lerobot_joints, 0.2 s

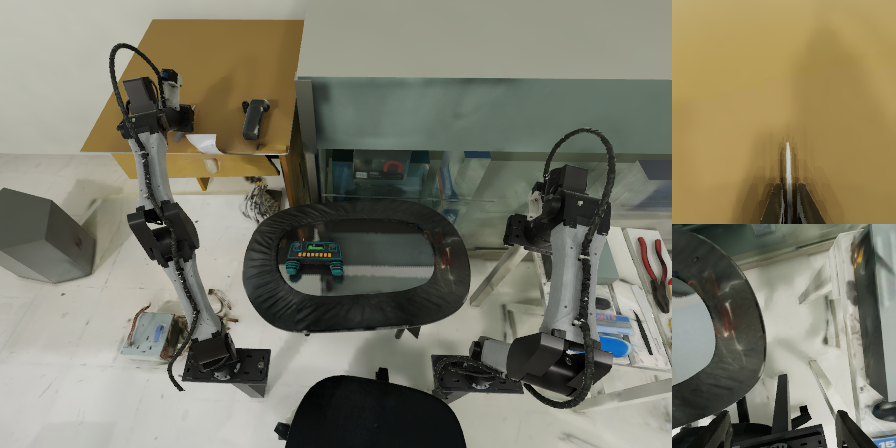R joints -16 72 83 -82 -1 -3, 237 -377 247, 32 -7 -95, -24 -97 0, 64. L joints 20 130 140 -46 22 14, 591 454 294, 84 -10 -54, -11 -99 1, 11. Camera -191 14 977, 54 3 -84, 4 -100 -2
{"right_j1.pos": -16.4, "right_j2.pos": 71.9, "right_j3.pos": 82.5, "right_j4.pos": -81.8, "right_j5.pos": -1.0, "right_j6.pos": -2.6, "right_grip.pos": 68, "left_j1.pos": 19.9, "left_j2.pos": 129.7, "left_j3.pos": 139.8, "left_j4.pos": -45.7, "left_j5.pos": 22.4, "left_j6.pos": 14.4, "left_grip.pos": 12}

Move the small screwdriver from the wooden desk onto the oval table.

{"right_j1.pos": -16.4, "right_j2.pos": 71.9, "right_j3.pos": 82.5, "right_j4.pos": -81.8, "right_j5.pos": -1.0, "right_j6.pos": -2.6, "right_grip.pos": 69, "left_j1.pos": 21.1, "left_j2.pos": 125.3, "left_j3.pos": 142.9, "left_j4.pos": -45.2, "left_j5.pos": 24.9, "left_j6.pos": 15.5, "left_grip.pos": 0}
